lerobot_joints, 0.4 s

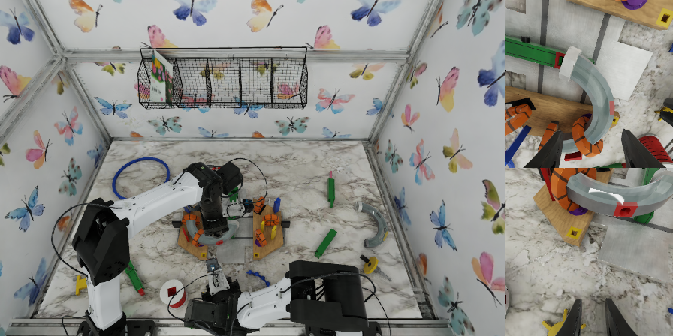R joints 86 107 48 -7 46 55, 139 40 35, 73 25 -63, 34 -94 2, 25. L joints -43 111 94 -71 1 32, 272 50 117, 2 -1 -100, -97 -26 -1, 58. Camera -122 -60 883, 63 0 -78, 0 -100 0
{"right_j1.pos": 86.5, "right_j2.pos": 106.5, "right_j3.pos": 48.3, "right_j4.pos": -7.0, "right_j5.pos": 45.8, "right_j6.pos": 55.4, "right_grip.pos": 27, "left_j1.pos": -43.5, "left_j2.pos": 111.4, "left_j3.pos": 93.8, "left_j4.pos": -70.9, "left_j5.pos": 0.8, "left_j6.pos": 31.5, "left_grip.pos": 61}

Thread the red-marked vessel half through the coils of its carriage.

{"right_j1.pos": 86.5, "right_j2.pos": 106.5, "right_j3.pos": 48.3, "right_j4.pos": -7.0, "right_j5.pos": 45.8, "right_j6.pos": 55.4, "right_grip.pos": 27, "left_j1.pos": -43.9, "left_j2.pos": 119.0, "left_j3.pos": 105.3, "left_j4.pos": -77.1, "left_j5.pos": 0.6, "left_j6.pos": 7.7, "left_grip.pos": 62}
